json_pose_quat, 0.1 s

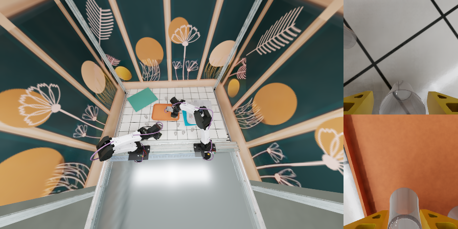R 332 -23 57, 8 32 -94, 96 -26 0, 25. L 141 132 48, 36 -25 -90, -58 -81 0, 46. Camera -167 -11 946, 49 0 -87, -3 -100 -2
{"right": {"position": [0.332, -0.023, 0.057], "rotation": [0.102, -0.784, -0.598, -0.131], "gripper": 0.025}, "left": {"position": [0.141, 0.132, 0.048], "rotation": [0.067, 0.927, -0.298, 0.216], "gripper": 0.046}}

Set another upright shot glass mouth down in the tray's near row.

{"right": {"position": [0.332, -0.025, 0.055], "rotation": [0.104, -0.785, -0.597, -0.131], "gripper": 0.011}, "left": {"position": [0.140, 0.132, 0.047], "rotation": [0.069, 0.927, -0.300, 0.213]}}
